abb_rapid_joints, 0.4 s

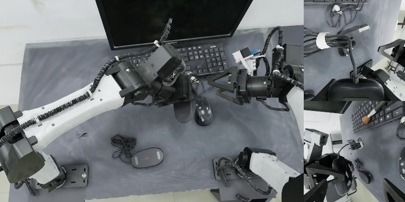R joints -10 69 51 -64 -61 6, 222 -198 191, 22 85 -48, -6 -48 -88, 84. L joints -57 101 86 -39 19 -62, 203 -108 175, 2 -64 -76, -2 -77 64, 61. Camera -16 -2 821, 31 -1 -95, -5 -100 0
T_ROB_R: MoveAbsJ [-10.3,68.6,51.3,-64.1,-61.4,6.0], vmax, fine, tool0;
T_ROB_R: g_MoveTo 84.0;
T_ROB_L: MoveAbsJ [-57.0,101.5,86.1,-38.8,19.4,-62.4], vmax, fine, tool0;
T_ROB_L: g_MoveTo 61.4;

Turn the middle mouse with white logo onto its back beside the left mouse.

T_ROB_R: MoveAbsJ [-17.2,76.5,62.0,-80.0,-48.3,-5.8], vmax, fine, tool0;
T_ROB_R: g_MoveTo 83.7;
T_ROB_L: MoveAbsJ [-63.1,111.0,96.8,-57.6,9.8,-65.3], vmax, fine, tool0;
T_ROB_L: g_MoveTo 48.4;
